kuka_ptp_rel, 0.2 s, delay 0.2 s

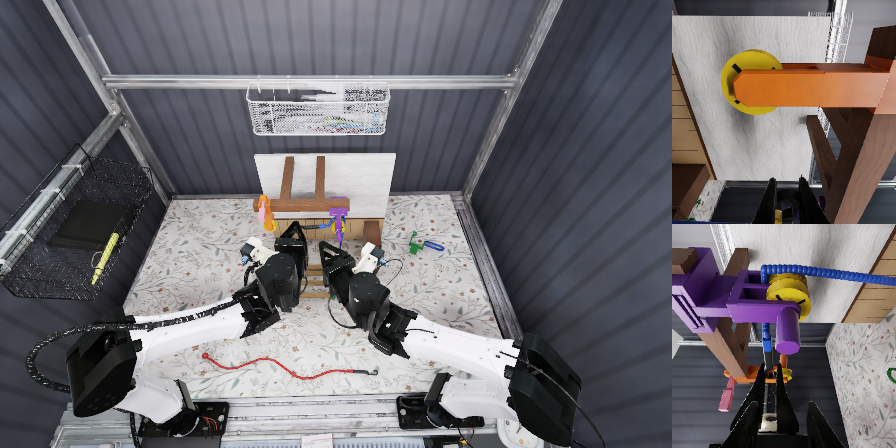R joints 54 68 37 30 26 90, 290 -35 289, 89 46 -3, -2 -3 -100, 32. L joints -56 87 54 33 -52 -90, 347 32 302, 100 -6 -1, 1 0 100, 13. Camera -131 -53 891, 64 -2 -77, -2 -100 0

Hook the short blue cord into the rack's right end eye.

R: PTP_REL {A1 0.16, A2 0.04, A3 -0.15, A4 0.21, A5 0.17, A6 0.01}
R: GRIP(32.1)
L: PTP_REL {A1 -0.90, A2 0.11, A3 -0.31, A4 0.85, A5 -1.54, A6 0.45}
L: GRIP(0.0)
